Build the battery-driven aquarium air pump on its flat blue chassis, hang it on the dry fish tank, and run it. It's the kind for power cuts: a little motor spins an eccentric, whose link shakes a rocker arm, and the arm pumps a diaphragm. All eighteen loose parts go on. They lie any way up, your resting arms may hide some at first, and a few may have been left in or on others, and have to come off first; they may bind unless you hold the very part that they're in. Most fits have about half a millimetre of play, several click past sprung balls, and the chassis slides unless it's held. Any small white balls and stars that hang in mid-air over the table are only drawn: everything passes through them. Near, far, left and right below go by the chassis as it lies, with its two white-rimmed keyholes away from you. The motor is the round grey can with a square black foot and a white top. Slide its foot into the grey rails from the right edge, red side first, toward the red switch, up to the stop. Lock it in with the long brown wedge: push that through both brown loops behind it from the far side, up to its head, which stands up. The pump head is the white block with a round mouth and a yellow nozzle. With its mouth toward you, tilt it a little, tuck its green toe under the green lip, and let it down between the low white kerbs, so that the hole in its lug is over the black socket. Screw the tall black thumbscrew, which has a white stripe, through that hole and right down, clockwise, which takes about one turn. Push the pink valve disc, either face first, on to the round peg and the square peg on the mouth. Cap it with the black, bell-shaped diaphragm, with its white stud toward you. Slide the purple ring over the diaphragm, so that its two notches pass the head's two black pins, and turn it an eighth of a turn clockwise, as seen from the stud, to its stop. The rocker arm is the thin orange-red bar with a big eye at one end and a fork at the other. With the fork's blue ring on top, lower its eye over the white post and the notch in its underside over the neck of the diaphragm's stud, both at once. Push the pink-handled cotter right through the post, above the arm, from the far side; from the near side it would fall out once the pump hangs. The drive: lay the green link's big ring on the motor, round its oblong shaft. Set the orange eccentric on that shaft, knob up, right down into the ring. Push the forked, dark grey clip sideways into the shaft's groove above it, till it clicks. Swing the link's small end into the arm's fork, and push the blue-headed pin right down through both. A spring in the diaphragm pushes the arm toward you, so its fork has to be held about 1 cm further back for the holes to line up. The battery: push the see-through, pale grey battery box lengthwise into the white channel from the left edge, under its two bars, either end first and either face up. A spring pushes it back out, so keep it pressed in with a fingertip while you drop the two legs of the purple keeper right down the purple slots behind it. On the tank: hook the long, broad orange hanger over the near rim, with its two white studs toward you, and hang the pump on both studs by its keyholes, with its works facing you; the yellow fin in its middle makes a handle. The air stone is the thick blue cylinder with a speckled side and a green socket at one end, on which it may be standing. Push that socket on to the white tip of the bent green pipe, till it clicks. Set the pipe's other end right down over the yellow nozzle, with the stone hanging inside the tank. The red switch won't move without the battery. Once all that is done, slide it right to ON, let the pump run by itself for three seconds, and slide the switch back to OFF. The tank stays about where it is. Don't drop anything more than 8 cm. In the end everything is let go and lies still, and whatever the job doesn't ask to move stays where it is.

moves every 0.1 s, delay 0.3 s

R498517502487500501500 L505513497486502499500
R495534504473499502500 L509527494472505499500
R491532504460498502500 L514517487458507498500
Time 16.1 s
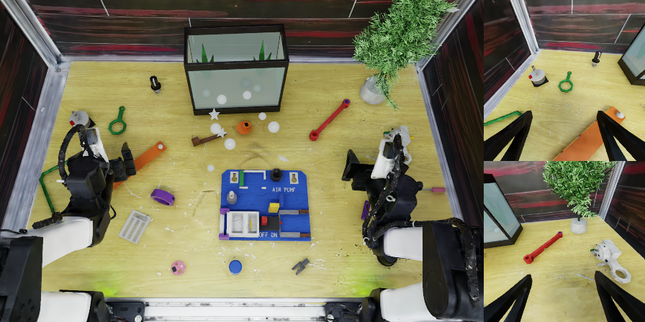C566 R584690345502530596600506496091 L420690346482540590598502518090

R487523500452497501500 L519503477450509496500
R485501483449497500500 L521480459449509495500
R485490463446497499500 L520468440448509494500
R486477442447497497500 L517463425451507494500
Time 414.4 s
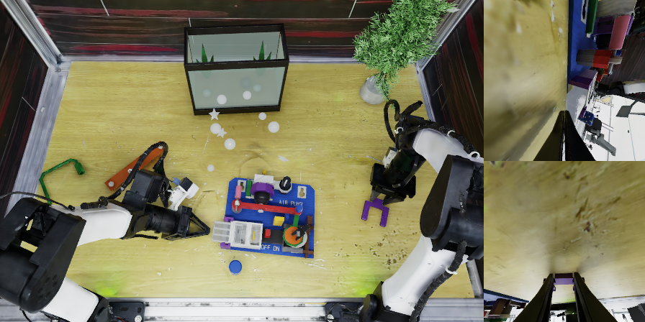C566 R594711320491596475594500466030 L485708298584553492553415495000

R500501500500500500490 L513498504502498500500
R500490500 L513498503
R500480500 L512499502
R496465503508499499490 L509499503
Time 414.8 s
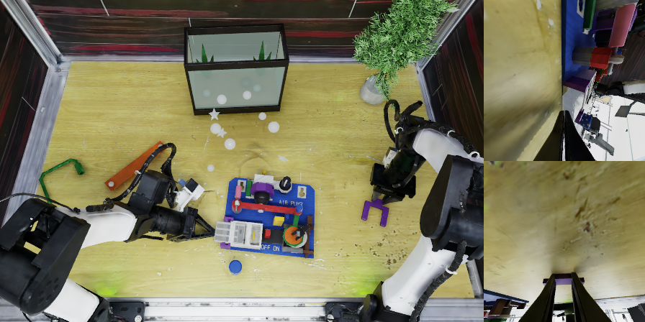C566 R594711320491596475594500466023 L488707297584553490553415496000

R493450507516497499490 L505499505
R480437522532492500490 L503498507503499499500
R465434532543486501490 L502498506503499499500
R449441536547479503490 L502498506
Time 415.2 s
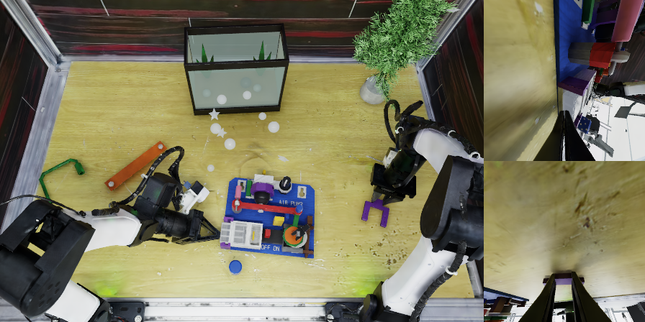C566 R594709320491597477594501466023 L491707295584553490553415497000

R442448538548476505490 L502498505
R438453536547473508490 L502499505
R435452534547472509490 L501500504
R430449529547469510490 L501500502
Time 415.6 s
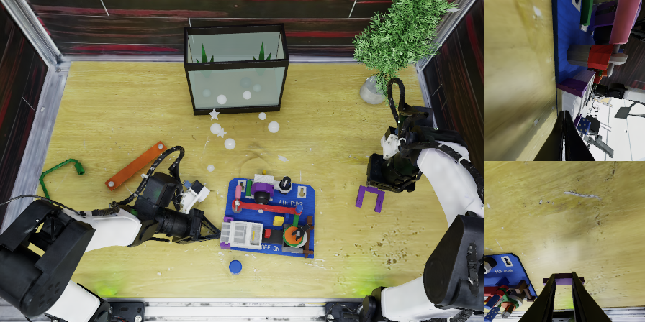C566 R583692325491599513597511481023 L492707296584553491553415497000

R426445525547468511490
R424443516546466512490
R423442509546466514490
R423442498545465515490
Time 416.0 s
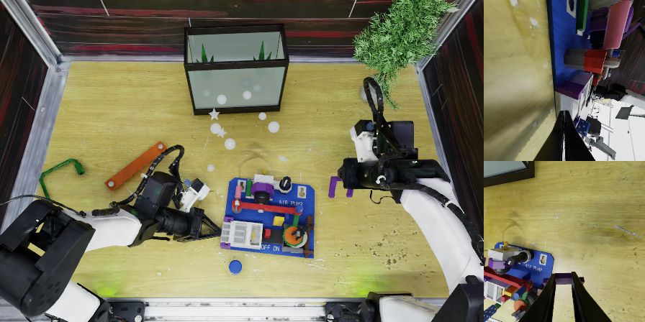C566 R563685329474586543597522515023 L492707297585552492552415495000

R423441490544464516490
R425441480543464516490
R427442473542463517490
R432447463540463518490
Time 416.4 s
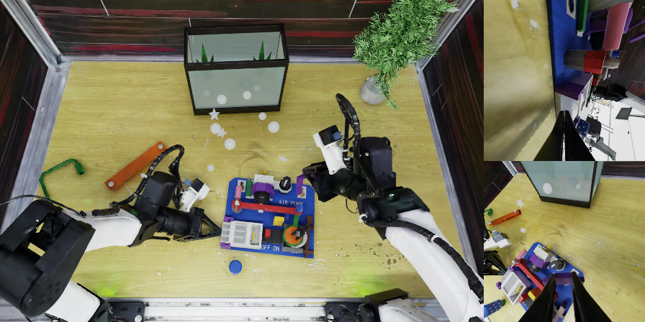C566 R540678327447565555582522553023 L492706297585552493552415495000

R436450456538463519490
R441461449534464518490
R445470446530464517490
R453491455521469513490
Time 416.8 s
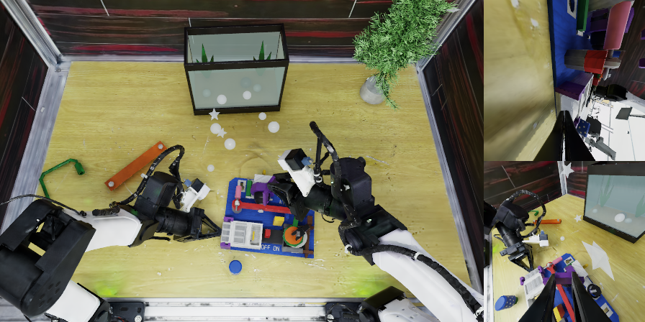C566 R519673316421542544554513583023 L492707297585552492552415495000

R460505465513475509490
R472509482509484506490
R480506494507490505490
R488502501508495505490
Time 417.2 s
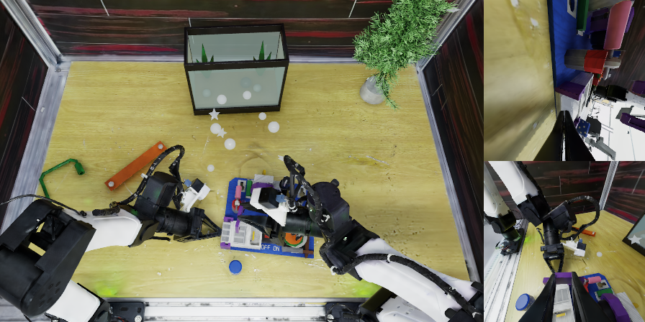C566 R503676300406530518520505598023 L492707297585552492552415495000

R492503501508496505490
R493494500508497506490
R494489500508497506490
R496489501506499504490
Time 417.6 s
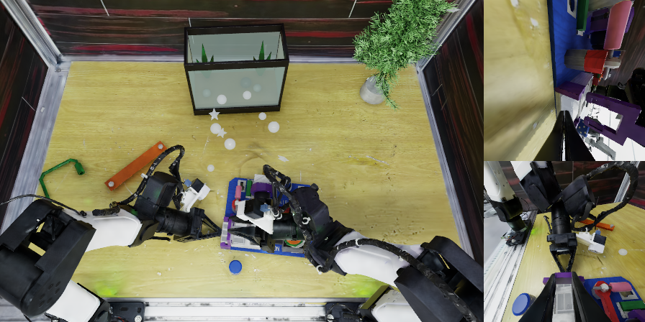C566 R498686297406532509512508599023 L492707297585552492552415495000

R496489501506499504490
R496489501506499503490
R496489501505499503490
R496489501505499503490
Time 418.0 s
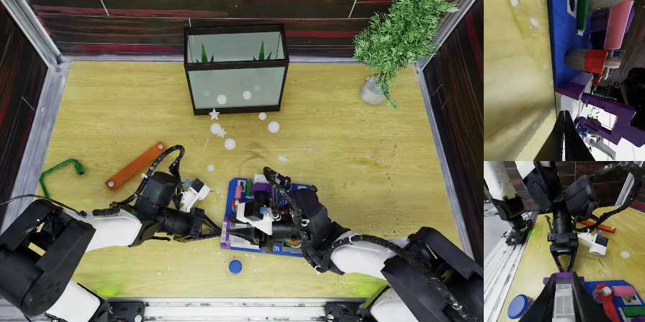C566 R497687296405530508510506599023 L492707297585552492552415495000

R497489502505500503490
R497490502504500503490
R498492502503500502490
R499493502
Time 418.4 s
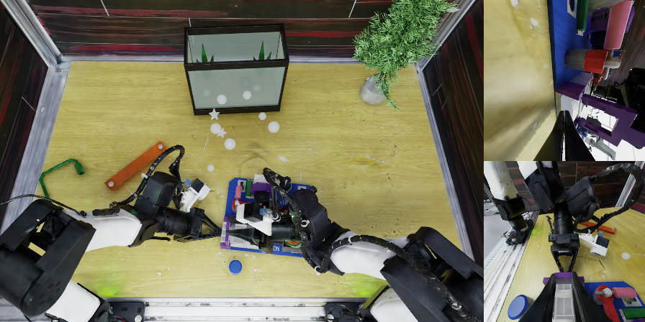C566 R497687296405529507509505599023 L492707297585552492552415495000

R499495502
R499496501
R499497501
R499498501
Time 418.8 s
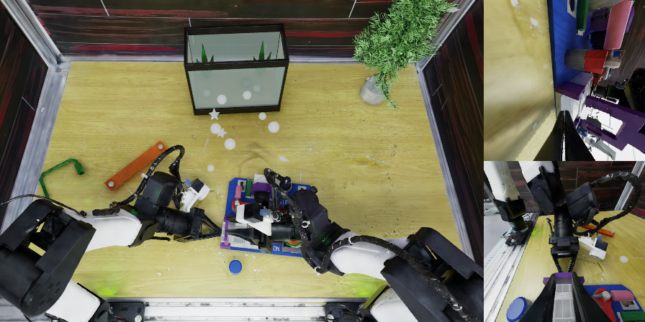C566 R497685296404527508509502600023 L492707297585552492552415495000

R499498501
hold
hold
hold
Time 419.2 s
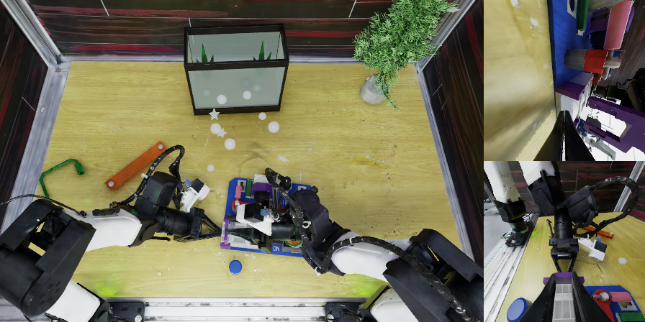C566 R496685296404527508509501600023 L492707297585552492552415495000

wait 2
R501504500
R500506500
R500508500
R500509500
R500509500
R501508499
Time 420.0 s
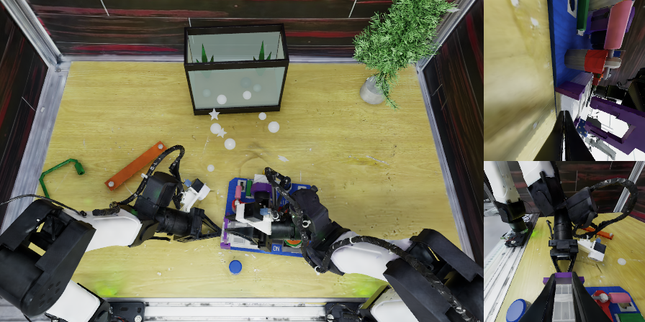C566 R496684297404527508509501600023 L492707297585552492552415495000

R501506499
R501507499
R501507499
R501508499
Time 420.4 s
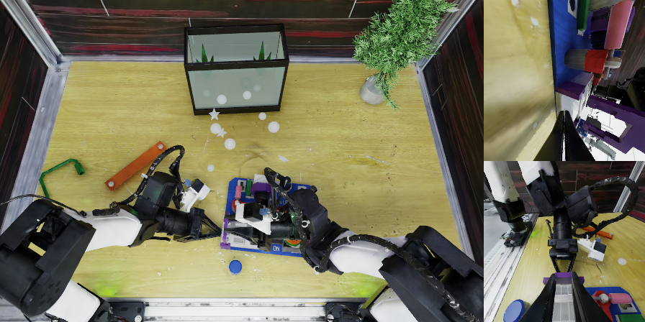C566 R496685297404526508509501600023 L492707297585553492552415495000

R501507498
R502505498
R502503498
R502503498
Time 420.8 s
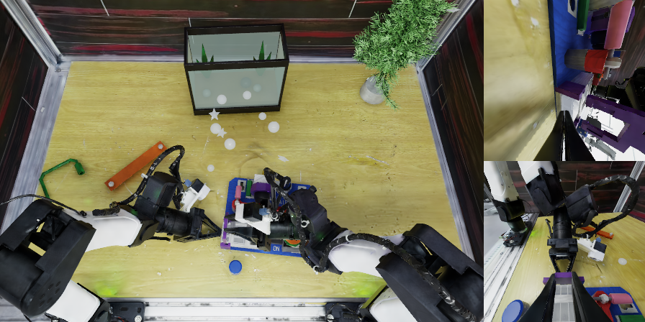C566 R496686297404526508509501600023 L492707297585553492552415495000

R501502499
hold
hold
hold
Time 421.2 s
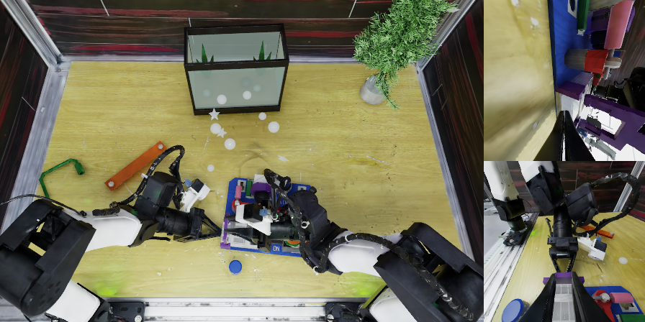C566 R496686297404526508509500600023 L492707297585553492552415495000

R500502500
R500504500
R500505500499500499490
R500504500
R500504500
R501504500
R503503500
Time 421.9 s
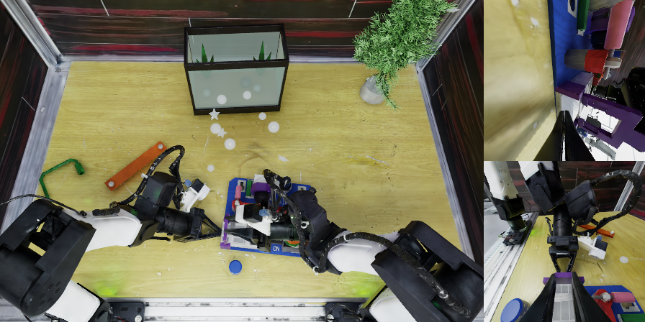C566 R496687297404527508509501600023 L492707297585553492552415495000

R505504500499501498490
R507504500
R508504499
R507504499
